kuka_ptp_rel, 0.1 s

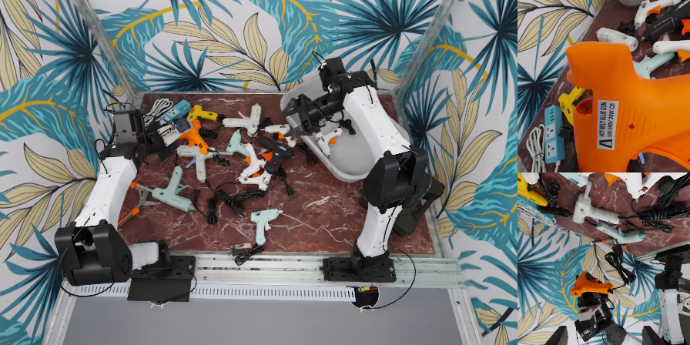R joints 16 108 110 -73 -51 92, 354 -66 274, -4 81 -59, -93 -25 -28, 56. L joints 6 70 55 -27 31 61, 352 250 225, 68 -45 -58, -73 -49 -47, 29. Camera -167 -9 928, 49 2 -87, 2 -100 -2

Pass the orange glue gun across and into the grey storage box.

R: PTP_REL {A1 -0.09, A2 -0.12, A3 -0.22, A4 0.26, A5 -0.02, A6 0.05}
R: GRIP(55.9)
L: PTP_REL {A1 -1.71, A2 0.28, A3 -2.03, A4 6.15, A5 1.99, A6 2.57}
L: GRIP(0.0)
